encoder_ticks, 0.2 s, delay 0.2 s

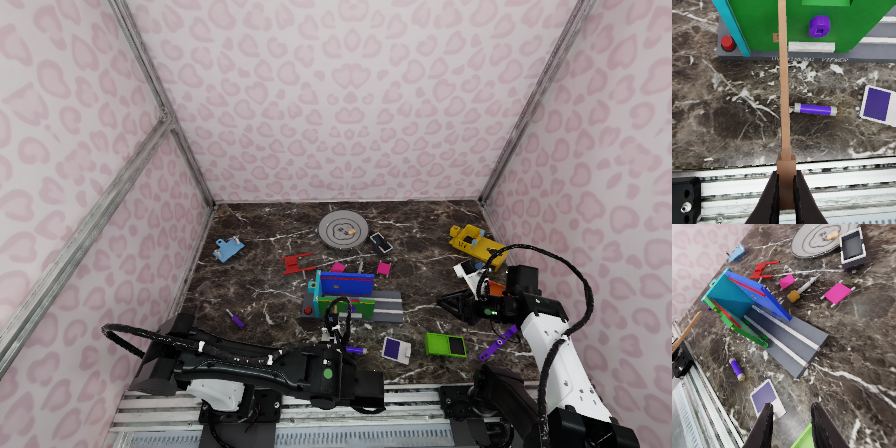R joints -17 51 36 -53 -55 -31, 205 -223 162, 43 72 -55, 56 -69 -46, 24. L joints -95 79 60 -68 -31 -93, 69 68 143, 51 -7 -86, -3 -100 6, 12. Camera -140 64 874, 66 -1 -75, -2 -100 0
1854,2628,2461,1446,1427,1696,24,968,2942,2733,1269,1690,994,12

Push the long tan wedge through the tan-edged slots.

1854,2628,2461,1446,1427,1696,24,964,2974,2599,1410,1702,1020,0
